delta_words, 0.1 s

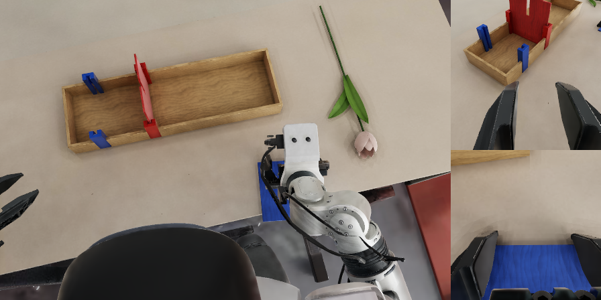R 109 670 186, -4 79 61, 100 0 7, 66. L -288 558 112, 63 38 68, 74 -1 -68, 31. Camera 682, 0 96 29, 100 0 0

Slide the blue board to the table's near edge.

R right 1 down 8 away 1 cw 1 close 1 L right 0 tipaway 0 open 1
